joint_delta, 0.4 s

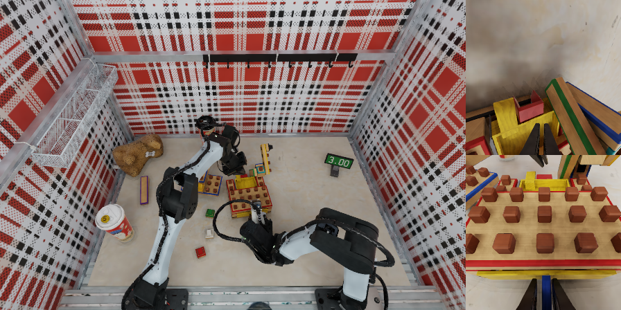R joints 61 109 38 28 43 33, 284 -20 35, 85 14 -50, 16 -99 0, 16. L joints -25 140 125 -57 24 -38, 467 13 77, 8 -49 -87, 14 -85 50, 5. Camera -122 57 899, 64 0 -77, -1 -100 -1

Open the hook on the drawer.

R500500500500501500499 L501508501506500501495
